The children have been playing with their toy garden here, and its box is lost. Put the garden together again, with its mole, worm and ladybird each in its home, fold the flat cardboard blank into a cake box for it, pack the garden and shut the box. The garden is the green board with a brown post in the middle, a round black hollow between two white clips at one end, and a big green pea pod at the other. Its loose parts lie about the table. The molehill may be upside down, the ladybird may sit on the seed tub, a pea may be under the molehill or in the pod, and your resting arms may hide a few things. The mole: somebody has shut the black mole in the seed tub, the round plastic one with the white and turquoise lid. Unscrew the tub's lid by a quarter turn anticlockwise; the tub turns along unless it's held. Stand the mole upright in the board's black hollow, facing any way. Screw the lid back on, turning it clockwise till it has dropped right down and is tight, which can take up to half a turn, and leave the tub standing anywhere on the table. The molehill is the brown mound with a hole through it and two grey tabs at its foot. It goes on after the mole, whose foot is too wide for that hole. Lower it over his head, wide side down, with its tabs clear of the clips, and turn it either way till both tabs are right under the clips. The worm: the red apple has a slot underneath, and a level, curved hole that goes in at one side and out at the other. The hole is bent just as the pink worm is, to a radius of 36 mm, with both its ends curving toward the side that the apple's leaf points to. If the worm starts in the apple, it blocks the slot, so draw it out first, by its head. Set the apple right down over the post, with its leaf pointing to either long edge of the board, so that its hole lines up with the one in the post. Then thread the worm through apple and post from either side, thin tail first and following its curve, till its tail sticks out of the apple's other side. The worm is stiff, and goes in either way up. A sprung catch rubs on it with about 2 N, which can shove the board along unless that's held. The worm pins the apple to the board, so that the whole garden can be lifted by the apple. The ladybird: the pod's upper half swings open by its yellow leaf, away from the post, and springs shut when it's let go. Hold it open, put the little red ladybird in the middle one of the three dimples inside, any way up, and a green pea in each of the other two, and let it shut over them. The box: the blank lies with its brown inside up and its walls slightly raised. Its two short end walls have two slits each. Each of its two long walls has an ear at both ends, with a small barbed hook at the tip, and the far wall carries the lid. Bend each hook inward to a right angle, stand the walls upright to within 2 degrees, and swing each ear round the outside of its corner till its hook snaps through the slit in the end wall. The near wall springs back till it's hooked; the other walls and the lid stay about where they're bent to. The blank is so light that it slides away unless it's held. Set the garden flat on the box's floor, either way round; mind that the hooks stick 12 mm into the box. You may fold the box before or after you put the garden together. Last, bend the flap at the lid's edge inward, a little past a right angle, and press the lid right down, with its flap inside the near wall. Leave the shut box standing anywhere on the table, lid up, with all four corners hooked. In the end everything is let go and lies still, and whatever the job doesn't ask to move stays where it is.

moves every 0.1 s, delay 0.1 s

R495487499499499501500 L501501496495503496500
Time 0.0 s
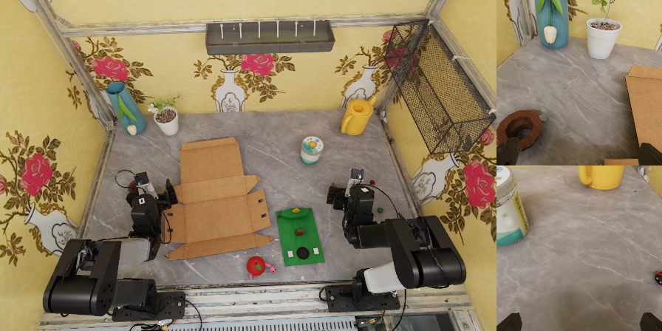C557 R582715371513547587599498487089 L420703368479530593597498523089

R490475498 L502503491489506491500
R478473497493495505500 L502502488485509487500
R468481497488492510500 L504504487482510485500
R464499491480491513500 L508513484477512484460
R460513484474489515500 L511520481474514483460
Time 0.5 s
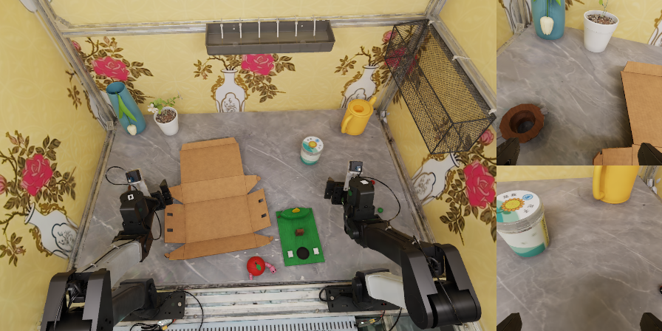C557 R576705371506550587600501492089 L419700365488540591598490518079

R458514482473488516460 L511519479474514482475
R457509483475488516460 L512515478475514481494
R456505484476487517475 L513512478477515481500
R455506483476487517495 L514509478478515482500
R455505483476487517500 L514509477478516482500
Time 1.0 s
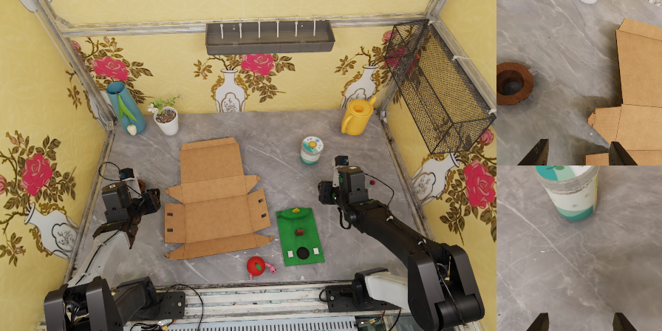C557 R562708367484571568598517505046 L420704359509563577596473511044

R454503483476487517500 L515509476478516482500
R454501483476487518500 L514507476479516482500
R453500483477487518500 L515505475479515482500
R453499482477487518500 L514503475480515481500
R453498482477486518500 L514502475480515481500
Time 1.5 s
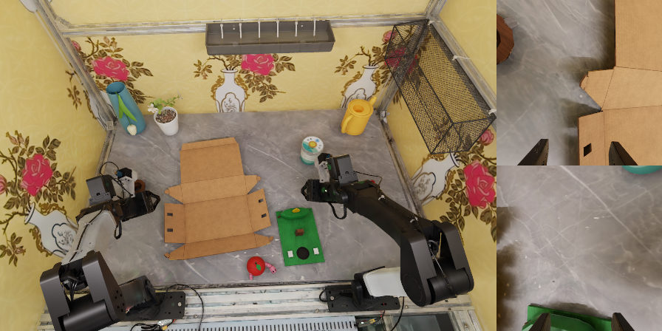C557 R545710362459582539591539513045 L421707353535577553589455507044

R453496483477487518500 L513501474480515481500
R453494483477487518500 L514500474480514480500
R454494482477487517500 L514498473481513480500
R458493482479488516500 L513496475482512481500
R467493483482490514500 L513494477486510484500
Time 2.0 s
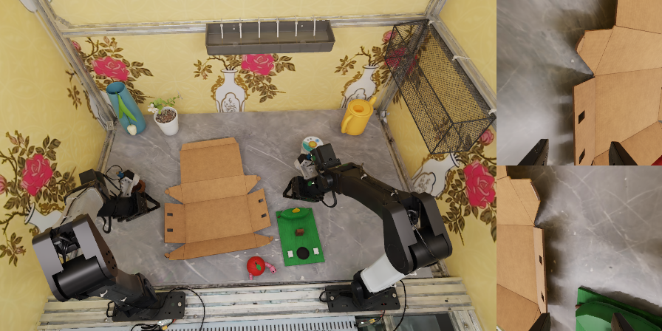C557 R531710359443581513582556514045 L422709348554579531581442507044

R472495484485492512500 L512495480488508486500
R476496487487493510500 L511496481490506487500
R478497489489494509500 L509497484490505488500
R480496491491495508500 L507497486491504489500
R483495492492496507500 L507496488493503490500
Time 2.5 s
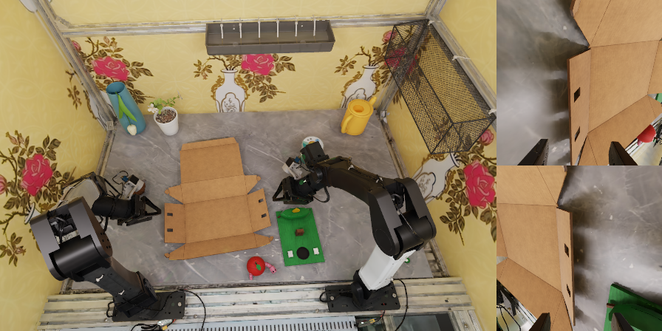C557 R523711355434575496574566511045 L424711343564575515575434508044

R485494494493496506500 L506495490494502491500
R488497495494497505500 L506496491495501492500
R489500496495498504500 L506498493496500493500
R490502495496498503500 L506499493496499493500
R491501496497498503500 L505498493496499493500
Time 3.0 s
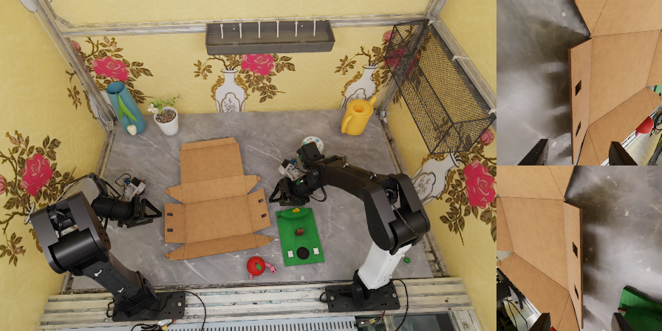C557 R520712354432573491572569510045 L424712341567574511573432508044

R492499496497499503500 L505498493497499493500
R494498496497499503500 L506497493497499493500
R494498496497499503500 L506497493497499494500
R494498495497499503500 L507497493496499494500
R494498495497499503500 L507497493496499494500
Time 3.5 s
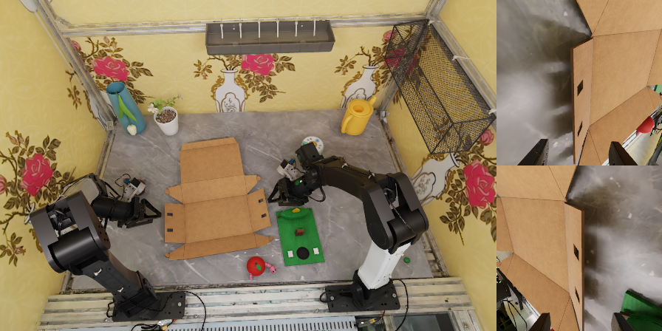C557 R519713354431572491572569510045 L424712341567573511573432507044

R495499495497499502500 L506497493496499494500
R497500497 L505497494497499495500
R499500498 L504498496498499497500
L502498498
hold
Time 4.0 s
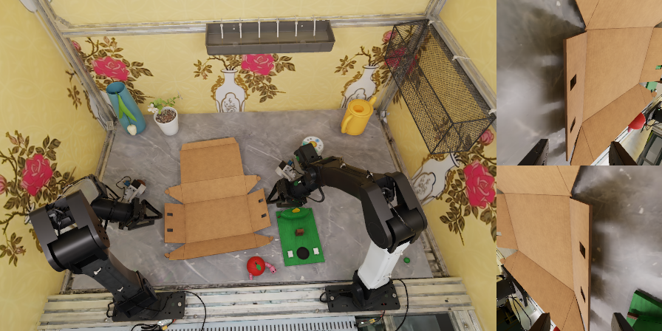C557 R518712353430570489570571509045 L426711340571570510569429510044

hold
hold
hold
hold
R500499502
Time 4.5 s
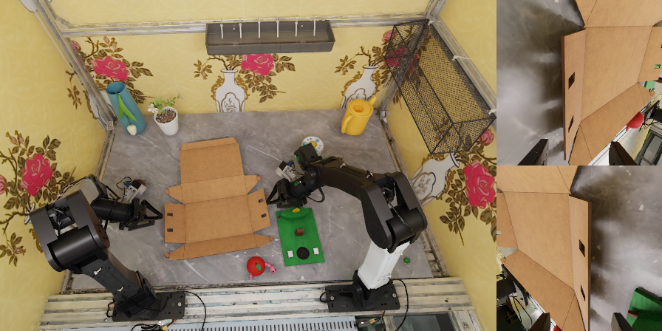C557 R518713353430571488570571508045 L426711339571570509569428511044

R500499502
R491505503500500503500 L507508503501500498500
R483511503500499506500 L514515505501501495500
R477516503500499508500 L520522506501501493500
R475518503500499509500 L522525508501500492500
R481514502500500507500 L517520509502499494500
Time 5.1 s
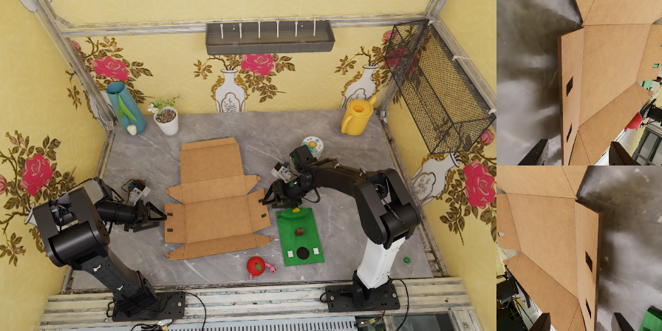C557 R513715353427567487567574508045 L430715339575566508565425511044

R486511502500500506500 L511514511503499496500
R493507501500501504460 L506508510504499498460
R497505499500501503460 L503505507503499499460
R499505497499500502478 L503503504501499499477
R500505497 L502503503
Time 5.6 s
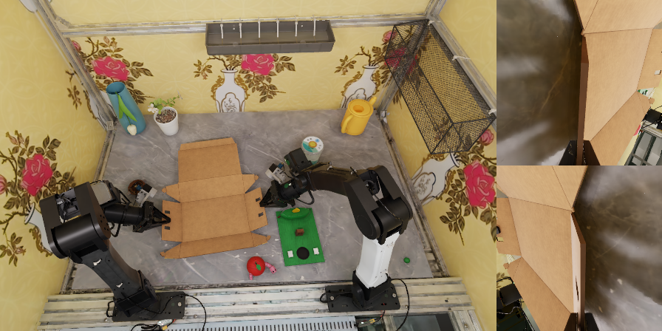C557 R509717354424563487563577508004 L433719341578562510562422510003

R500505497 L502503502
R501506497 L502503502
R501506497 L502503502
R501505497 L502502502
R501504497
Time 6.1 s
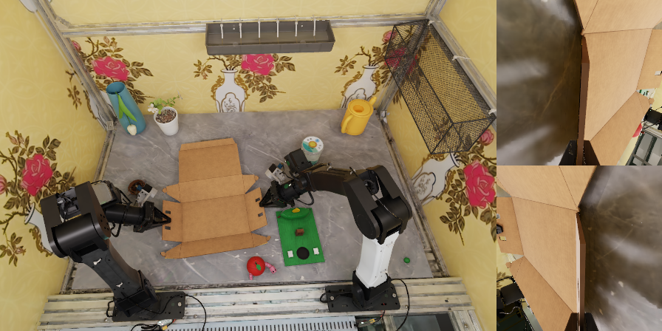C557 R508718355423562487562578509003 L433720342577563510562422510003

R501503497
R499500497500500492498 L503496501499500506498
R496497497501500485498 L505494501499500514498
R494494498503500478499 L506491501499499521498
R493493497504500473499 L507488501498499524498
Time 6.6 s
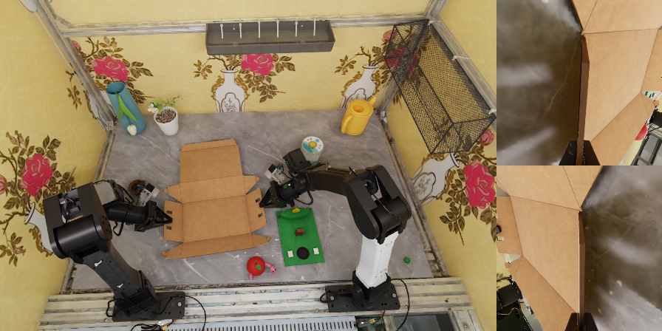C557 R508718354426566487566575508003 L434720342573568509567427510003

R493493497504501471499 L508490501497499524498
R493494496504501471499 L509493501496499524498
R493495496504501471499 L509494501497499524498
R493496497504500472499 L509492500497498524498
R492497497504499472499 L509491500497498525498
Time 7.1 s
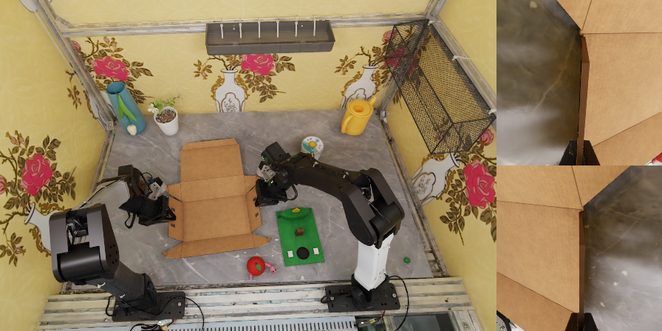C557 R505715354452587491587549511003 L437718343547588506587453512003

R492498498504499473499 L509491501497498525498
R492499497505499473499 L509490501497498525498
R492500497505499473499 L509490501498499524498
R493501497505499473499 L510491501498499523498
R493501498505498473499 L510492502498499523498
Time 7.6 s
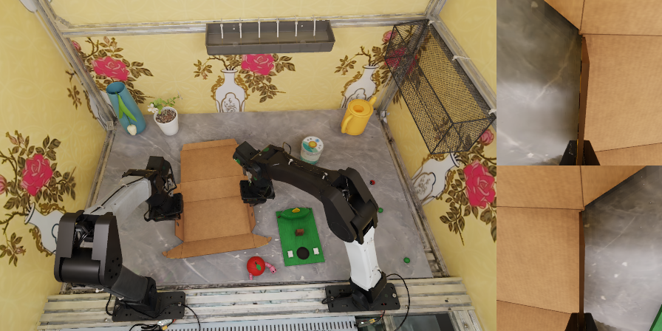C557 R500713353483598494597518513003 L441716343515599501598485514003

R496502498504499478499 L508494502498499518498
R498502498504499482499 L506495502499499514498
R501503499503498488499 L504495502500500507498
R501503499503498492499 L502495503500500504498
R501503500502498495523 L501495503500500502522
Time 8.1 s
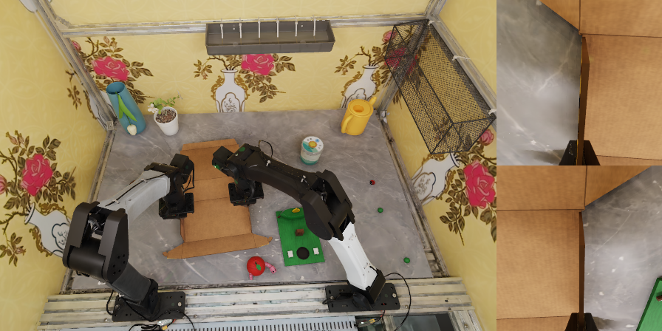C557 R498713353503600497599498514003 L444716343495600498599505514003

R501502500502499496523 L501495503500500501522
R501502501503499496516 L500495504501500501515
R503497504503500497500 L496495506502500503500
R504495506504500497500 L495495506503500503500
R504496505503500498500 L494497504502500503500
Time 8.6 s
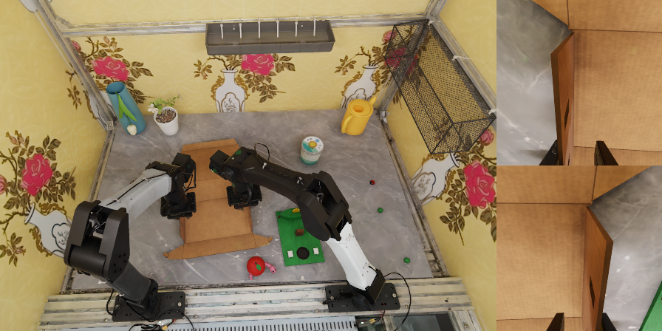C557 R497715351505600497599495516024 L446715343497600497599503513023

R503496504 L494499502501500503500
R502497502 L496499502
R500488501 L498490502
R499479501 L500481501
R498474501 L500476500
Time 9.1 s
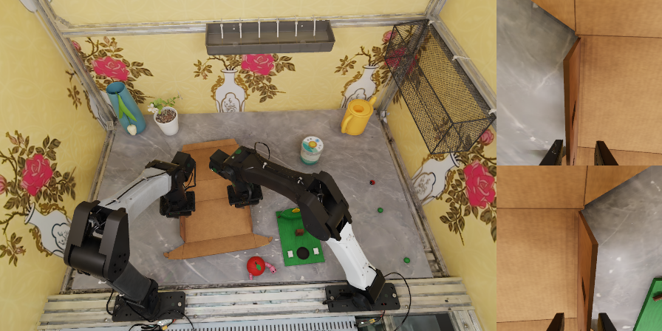C557 R497713352507600499598493516024 L445714344495600498599505513023

R500476498 L500475498
R503484496 L499480495
R504491495497500498500 L499483495
R504497495497500498500 L499489495
R503501496498500498500 L500492496
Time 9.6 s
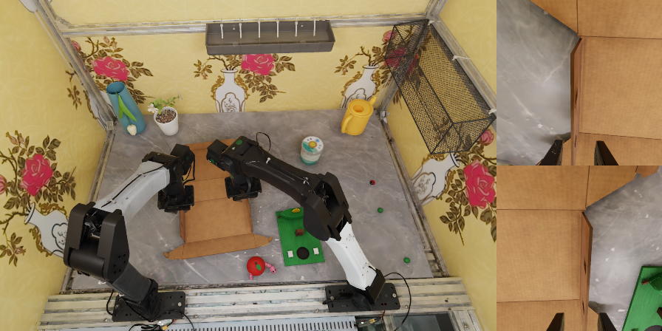C557 R496704353505600501599495516024 L445707344494600497599506513023

R501503497 L500494497
R500503498 L501494499
R499503498 L501494499
R499503498 L501494500
R499503499 L501495500
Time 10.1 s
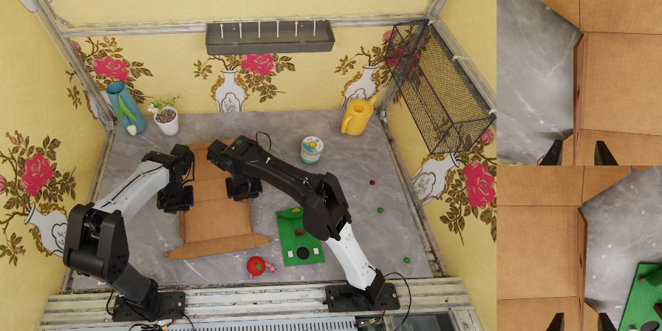C557 R497703353507600500598493516024 L445706344494600497599507513023

R499502499 L501497500
R499502499
hold
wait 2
R501501509498501507500 L502500495503507503500
R503501518498501515500 L503500489505514506500
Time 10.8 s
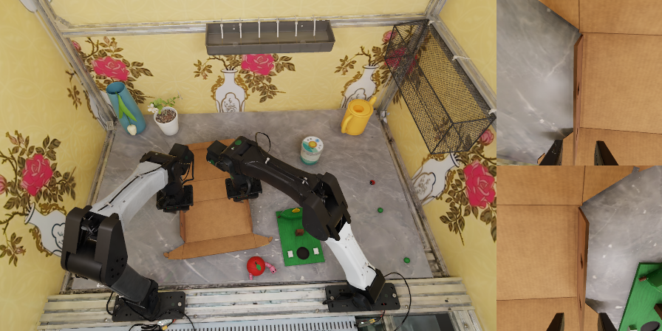C557 R497704353507600500598493516024 L445705344494600498599506513023

R505500526497500521476 L504500484507520508500
R507493534498500526476 L501502483508523510500
R501482538501499531492 L500504485508524511521
R496478535502497533500 L499505487508525512521
R494479532502496534500 L500504488509525512510
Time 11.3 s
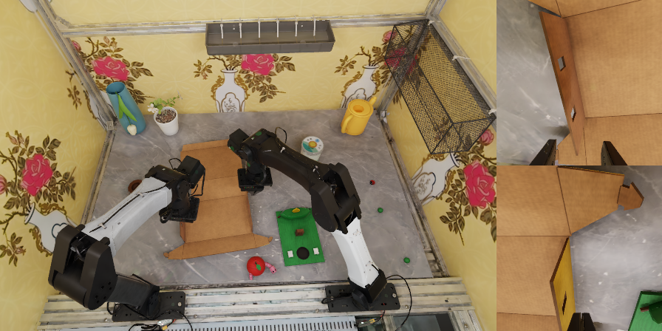C557 R502709364484599493598516510000 L448704336485598510598516486043

R494481531502495534500 L500504489509526512500
R495481532502496533500 L500503489510526512500
R495479533502496534500 L500503489510525513500
R495479533502496534500 L500503490510525513500
R496483531502495533500 L500503490510524513500
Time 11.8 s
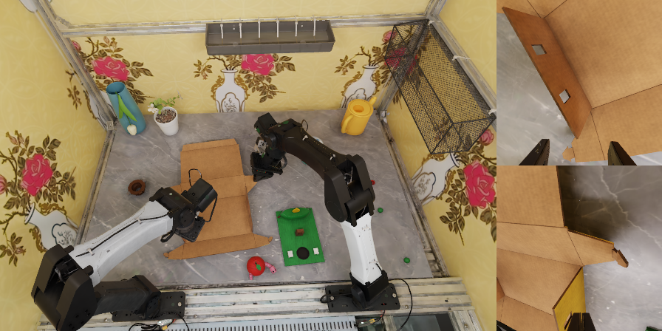C557 R504707375455589490589545506000 L450704329480595525587529460043

R496490531501495532500 L499503490510524513500
R496495532500495532500 L500502490510524513500
R497499534501496532500 L500502490510524513500
R498500537503496532500 L501502490510524513500
R498504531504496526500 L500502490510523513500
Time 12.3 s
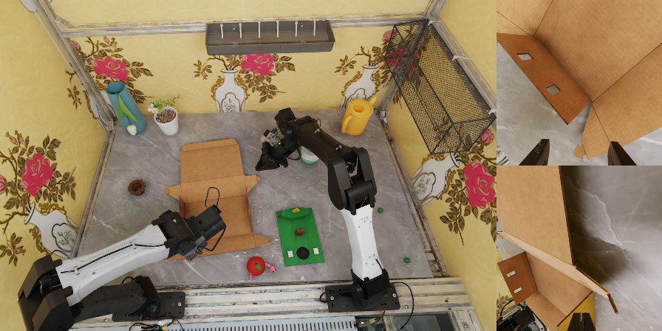C557 R506711387430570486571571501000 L452703322479588542565545438043

R497507526506496521500 L500502489510523513500
R496503516506496515500 L500501489510523513500
R496498512506497512500 L499501489510523513500
R496491510507497509500 L498502489511523514500
R496487509507497508500 L498503488511522514500
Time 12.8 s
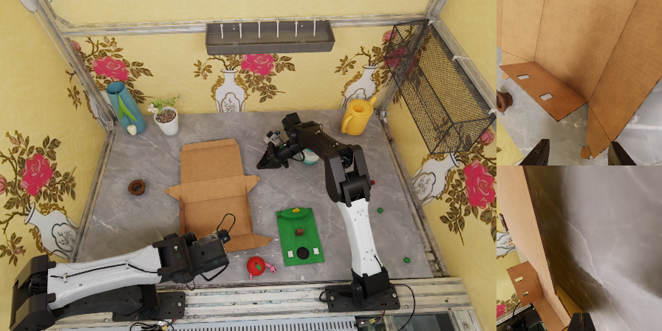C557 R506718393421559485560580500000 L456703316487581557536558427043

R497487508506498507500 L497507490510518513500
R498488507505498507500 L496510494508512510500
R498490505504498507500 L494511498507507508500
R498490505504498507500 L495511499506504506500
R498492504504498506500 L496511499505504505500
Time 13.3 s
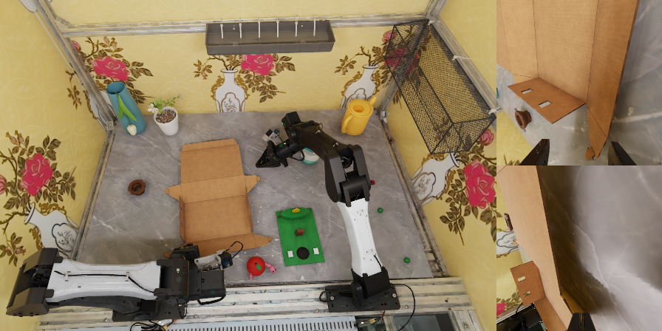C557 R506717394419557486557582503000 L457705311492575566513566426043

R499494504503499504500 L497511499504502504500
R501497503 L498512501504501503500
R501499502 L499512501503500502500
L498510502503499501500
L498507503503499501500
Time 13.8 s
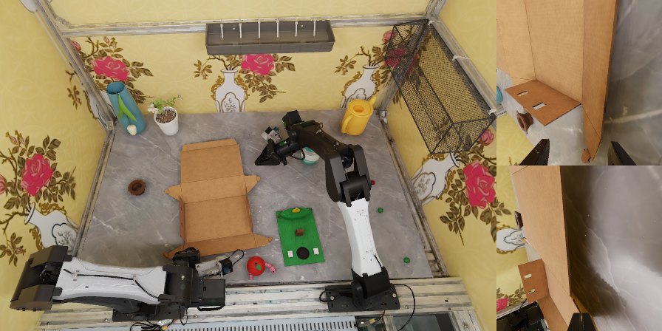C557 R505715395417554486553584506000 L457708309492574567508568427043

L498505503503499501500
L497505503503500502500
L497505503503500502500
L497505503503500502500
L498503503
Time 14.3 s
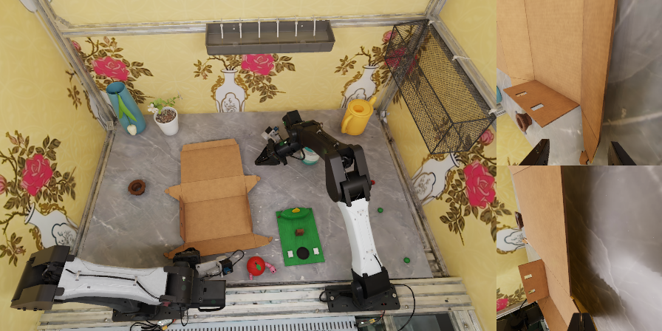C557 R505715395417554487553584506000 L457709309492573568509568427043

L499501502
hold
hold
hold
hold
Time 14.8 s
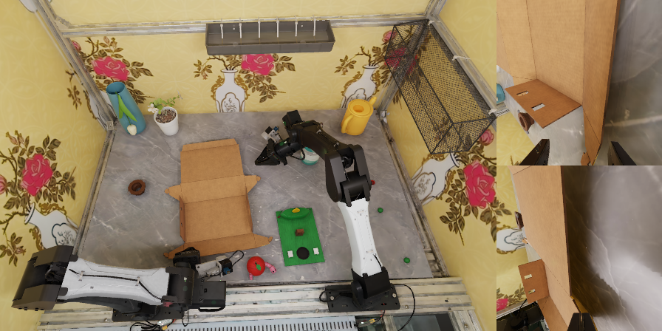C557 R505715395417554487553584506000 L456709310491572569508570429043

hold
R493509503 L499510506503500500500
R486516507 L499521512506500501500
R479523510500499499500 L499528516509500501500
R472524512 L503527519511500500500
R467515508 L508519516509501497500
R467506505 L511511513507501496500
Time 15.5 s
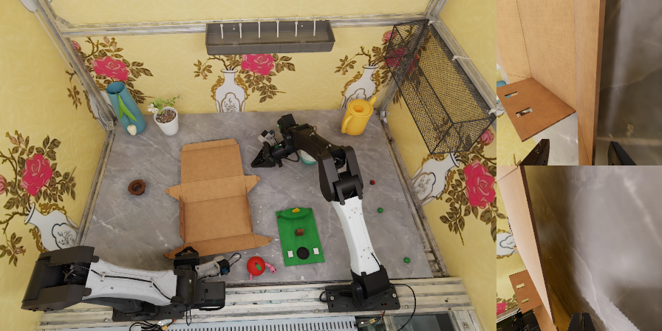C557 R500723397417553485553584504000 L453719314487565575504576435043

R469500504 L512504509505501495500
R470498506 L510500506503501497500
R471500506 L506499503502501499460
R471502505 L502499502501500500460
R479502504 L501499502501500501479
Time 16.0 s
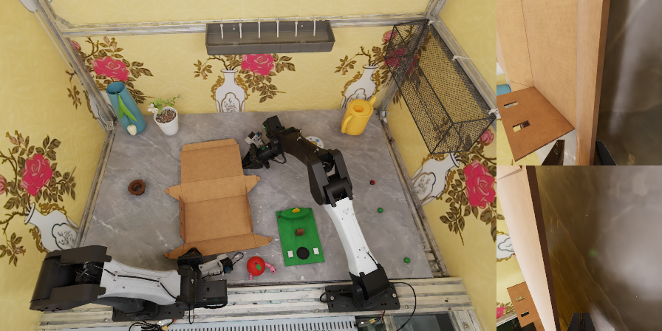C557 R489725397417553484553584506000 L456721316490561578508579439012

R487499505
R491495504
R492493504503500501500
R492494503503500501500 L500499502491502501498
R492494503503500501500 L500496504484502500498
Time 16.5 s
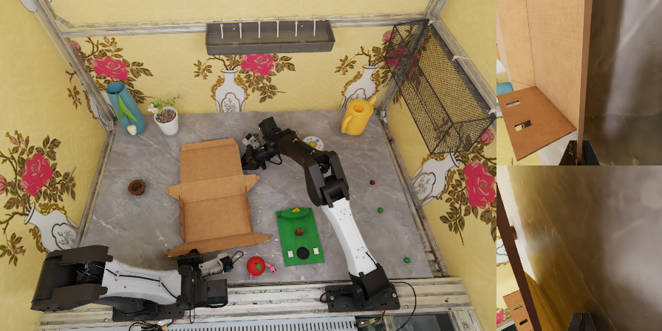C557 R487726397418554485555584504000 L456721317490561579509579440003

R492494502 L500495504477502499498
R495496501 L502495502474504499498
R498498501 L505497501472505499498
L506498500471507498498
R502500501 L506498499471507497498
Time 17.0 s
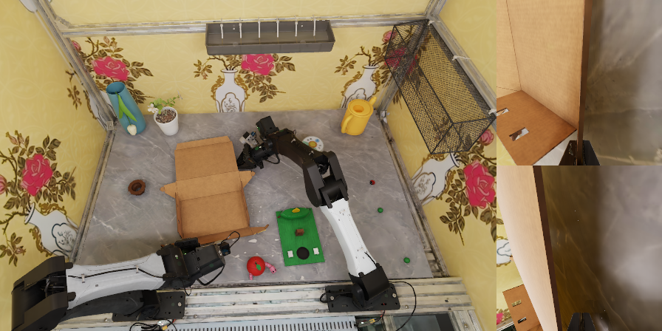C557 R484725398417554486554584506000 L454717322489578562514563423003

R502501501 L506499498470507497498
L506500497470507497498
L506501497470507496498
L505503495470507495498
L505504493471508495498
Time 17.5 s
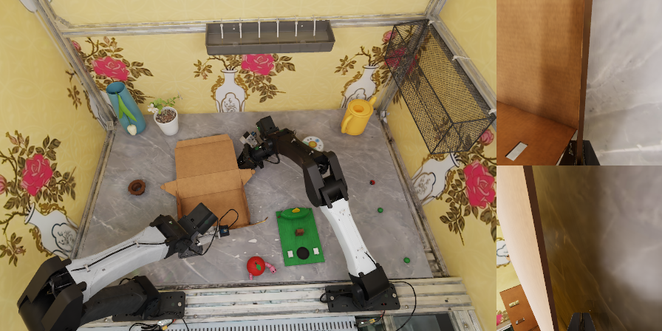C557 R484725398417555487554584506000 L454715327492594534518535408003

L505504490476508496498
L505506490478508497498
L504506490478507497498
R499499498 L504507489478507497498
R499499498 L504507488481507497498
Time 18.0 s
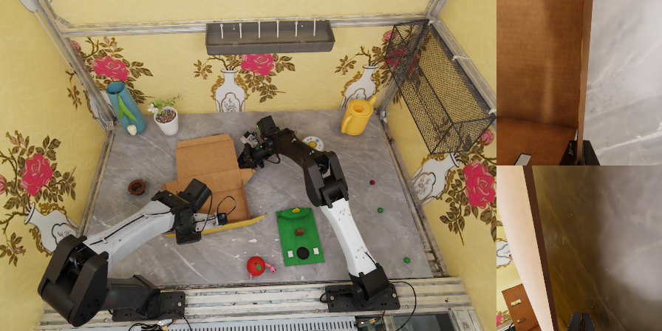C557 R485725399417555487554584506000 L453715330496599512519512403003

R499499498 L504507487483507497498
R499499498 L504507486486507497498
R499499498 L505507485488507497498
R499499498 L505507484491507498498
R499499498 L505507484491507498498
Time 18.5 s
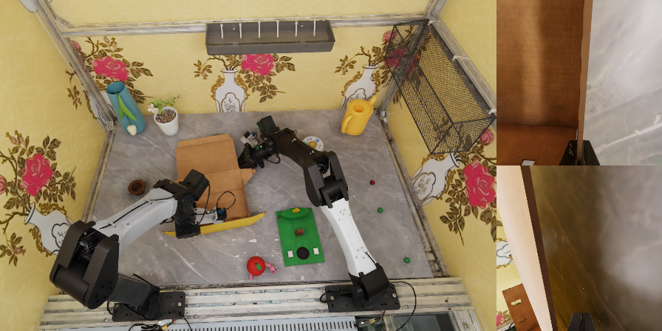C557 R485725399417555487554584506000 L453715331498600502519503402003

L505507484491507498498
L505507484491507498498
L505507484491507498498
L505507483492507498498
L505507483492507498498
L505507483491507498498
L505507484492507498498
L504507484492506498498
L504507484492506498498
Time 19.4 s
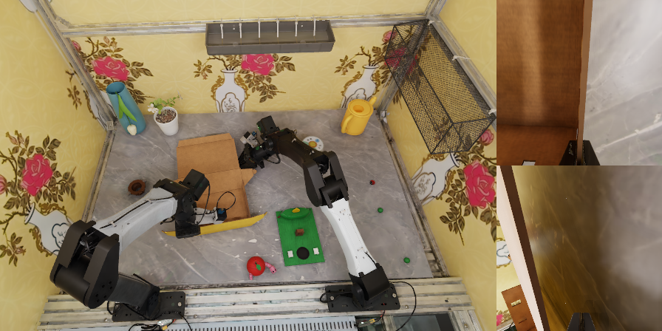C557 R485725398417554486554584505000 L453715331498600502518502402003

L505507484492505498498
L505507484492505498498
L504507484492504498498
L504507484492504498498
L504507484492504498498
L504507484492504498498
L504507484492504498498
L504507484492504498498
R495490502501499500500 L504507485490504498498
R490482503501497500500 L504506486488504497498
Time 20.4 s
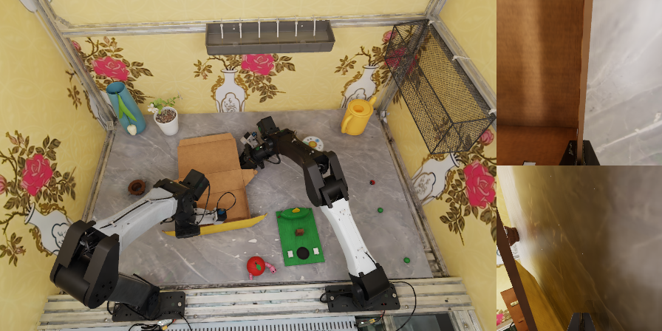C557 R485725398417554486554584505000 L453715331498600502517502401003

R489473500501497501500 L504506486489504497498
R488467496501497503500 L505506485490504497498
R492464487500498506500 L505507483491506497498
R493457482500498510500 L505507483491506498498
R493450476500498513500 L505506484491505497498
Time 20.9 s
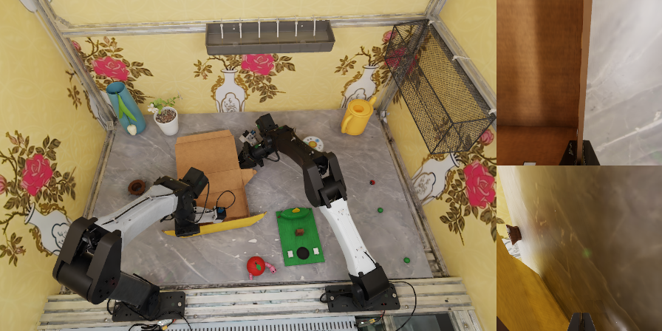C557 R485723397418555484555583504000 L452715332498600499517500401003

R491442478501498516500 L506506485492504497498
R489447485502498515500 L506506485492503497498
R488451486503497513500 L506506485492502497498
R488453486503497511500 L506506485492502497498
R489452483503497510500 L506506485492502497498
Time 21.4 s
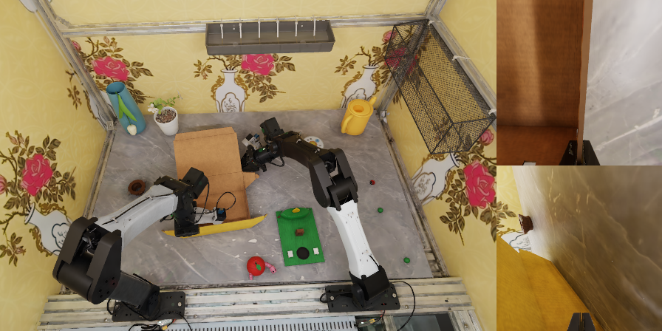C557 R486718391415550485550586502000 L452715331498600499515499401003

R488453485503496510500 L506506485492502497498
R487455486503496509500 L506506485492502497498
R487456487503496509500 L506507486492502497498
R487456485503496509500 L506507486492502497498
R487456484503496509500 L506507486492501497498
